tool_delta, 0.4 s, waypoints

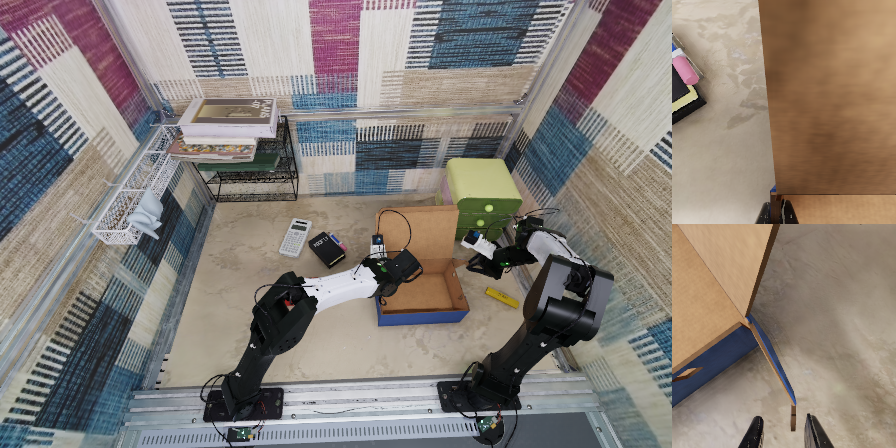R 408 796 466, -48 83 29, 55 3 83, 26. L 102 794 455, -3 74 67, 100 1 4, 5. Camera 883, -2 78 63, 100 3 0

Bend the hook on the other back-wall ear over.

R501504500501500500501 L500500500501500500495
